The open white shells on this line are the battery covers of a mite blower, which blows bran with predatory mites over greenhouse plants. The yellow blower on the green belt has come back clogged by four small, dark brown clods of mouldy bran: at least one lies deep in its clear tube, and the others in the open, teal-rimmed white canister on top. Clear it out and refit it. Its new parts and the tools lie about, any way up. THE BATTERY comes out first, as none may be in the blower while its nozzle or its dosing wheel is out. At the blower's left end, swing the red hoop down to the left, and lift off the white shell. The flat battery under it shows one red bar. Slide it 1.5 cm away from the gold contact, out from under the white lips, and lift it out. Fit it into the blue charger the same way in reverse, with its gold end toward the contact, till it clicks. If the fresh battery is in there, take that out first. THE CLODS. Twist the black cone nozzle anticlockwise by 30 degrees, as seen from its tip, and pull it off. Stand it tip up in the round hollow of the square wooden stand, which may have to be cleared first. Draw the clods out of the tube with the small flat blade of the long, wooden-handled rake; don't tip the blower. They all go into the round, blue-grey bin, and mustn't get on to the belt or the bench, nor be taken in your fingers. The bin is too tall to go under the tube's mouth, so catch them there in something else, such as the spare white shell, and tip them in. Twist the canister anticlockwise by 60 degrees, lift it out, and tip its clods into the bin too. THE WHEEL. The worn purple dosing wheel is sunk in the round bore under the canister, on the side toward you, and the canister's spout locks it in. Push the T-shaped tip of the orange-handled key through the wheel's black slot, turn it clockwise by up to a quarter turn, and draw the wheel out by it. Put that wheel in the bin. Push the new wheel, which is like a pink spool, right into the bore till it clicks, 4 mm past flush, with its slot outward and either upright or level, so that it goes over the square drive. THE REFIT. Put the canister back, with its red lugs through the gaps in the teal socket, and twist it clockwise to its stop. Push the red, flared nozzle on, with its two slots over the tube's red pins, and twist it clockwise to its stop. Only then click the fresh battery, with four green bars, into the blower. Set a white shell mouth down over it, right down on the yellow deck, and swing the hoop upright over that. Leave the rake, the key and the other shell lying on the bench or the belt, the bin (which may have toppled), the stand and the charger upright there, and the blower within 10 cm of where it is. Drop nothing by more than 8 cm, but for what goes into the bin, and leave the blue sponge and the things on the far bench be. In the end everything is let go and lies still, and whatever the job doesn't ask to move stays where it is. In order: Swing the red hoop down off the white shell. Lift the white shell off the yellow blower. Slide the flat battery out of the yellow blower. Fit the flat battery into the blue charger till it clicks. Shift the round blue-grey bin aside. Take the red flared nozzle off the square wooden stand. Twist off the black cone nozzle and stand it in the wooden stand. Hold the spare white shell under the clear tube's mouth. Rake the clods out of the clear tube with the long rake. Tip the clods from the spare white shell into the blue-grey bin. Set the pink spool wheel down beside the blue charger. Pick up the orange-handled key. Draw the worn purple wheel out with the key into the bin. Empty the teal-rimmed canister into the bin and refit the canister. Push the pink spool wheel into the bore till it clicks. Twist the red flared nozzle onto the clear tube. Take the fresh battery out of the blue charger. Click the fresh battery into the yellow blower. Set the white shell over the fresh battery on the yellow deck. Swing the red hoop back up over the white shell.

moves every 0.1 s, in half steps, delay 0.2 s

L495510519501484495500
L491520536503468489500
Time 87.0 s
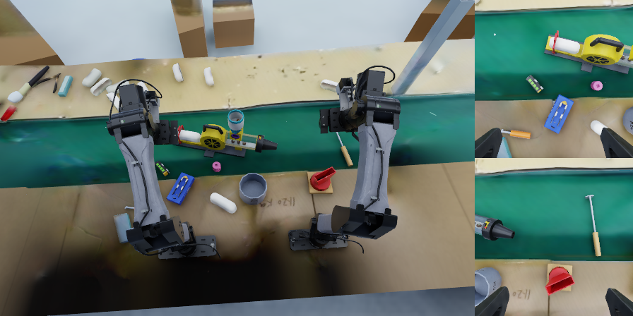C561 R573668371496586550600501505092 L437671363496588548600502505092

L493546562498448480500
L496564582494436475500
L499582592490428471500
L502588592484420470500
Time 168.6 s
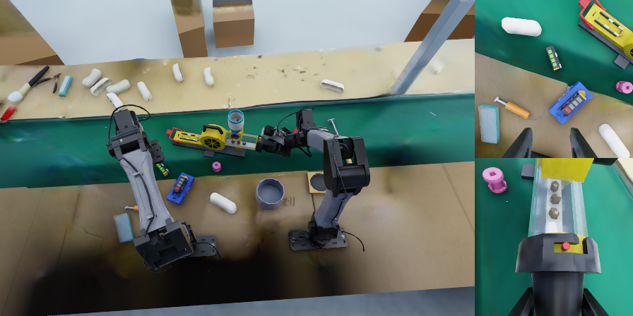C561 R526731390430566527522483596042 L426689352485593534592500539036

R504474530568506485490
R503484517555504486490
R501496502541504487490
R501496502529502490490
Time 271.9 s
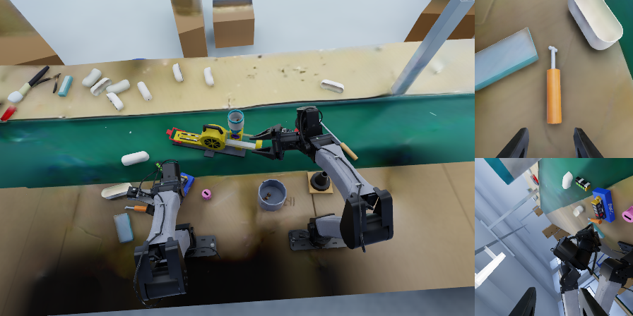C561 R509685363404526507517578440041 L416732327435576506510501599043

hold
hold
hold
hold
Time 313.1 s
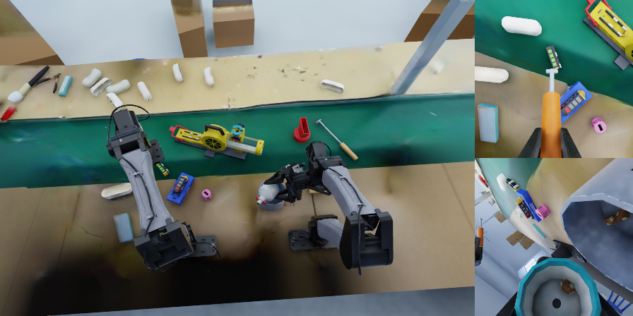C561 R523714335414550495544571446056 L426689352486593534592499540018

R504498495460514522490
R501496490472508515490
R499496487478506511490
R498496485484502508490
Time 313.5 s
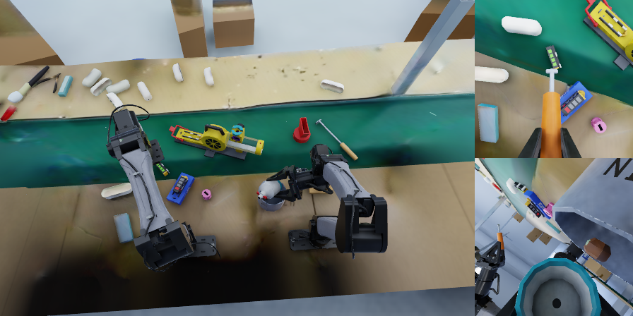C561 R525714337408539496530564429056 L426689352486593534592499540018

R498496485484502508490
R497494488485502507490
R497496488485502507490
R497498488487502506490
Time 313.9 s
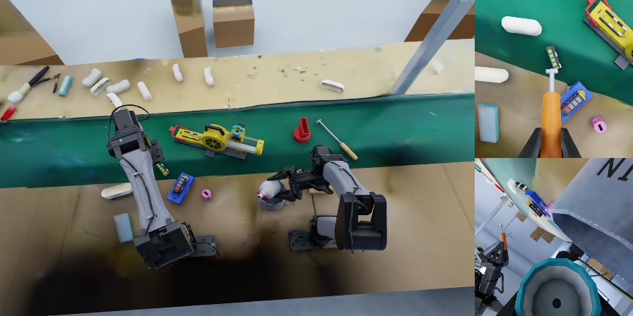C561 R525714337408538496529563428056 L426689352486593534592499540018

R499500491489502504490
R500500496492500502490
hold
hold
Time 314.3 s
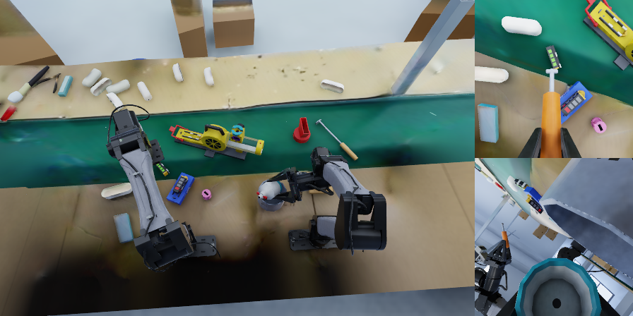C561 R524714336406535495526560424056 L426689352486593534592499540018

hold
hold
hold
R501484495500498496490 L512502516511504503490
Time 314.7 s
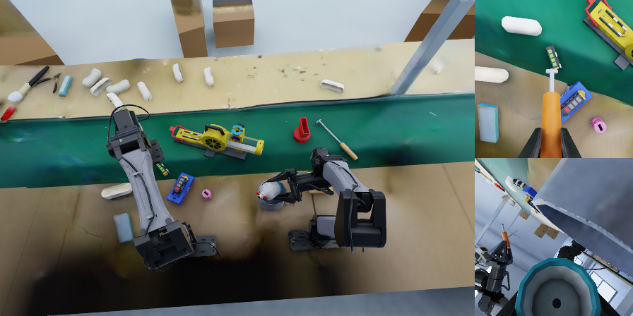C561 R524714335406534494526558423056 L426689352486593534592499540018

R504472488494498494490 L524504532519506505490
R517468494504494476490 L554516547534514505490
R532470502520488460490 L579520558544522506490
R558480519536486439490 L606524560554528507490
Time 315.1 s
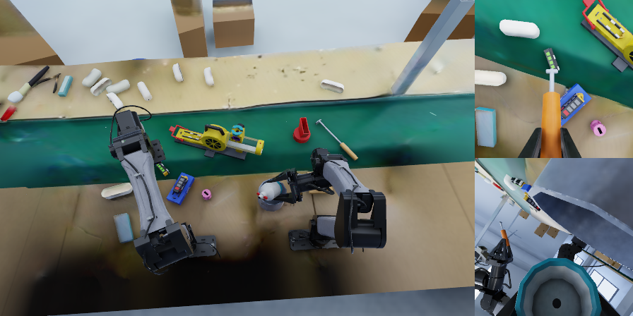C561 R524712334407535493527556421056 L428691354486591538593499538017

R578488528545484424490 L620524568561532505490
R601498540550486416490 L632526565565534503490
R616504549551486414490 L634522564567534499490
R632506553549486410490 L640514558570534495490
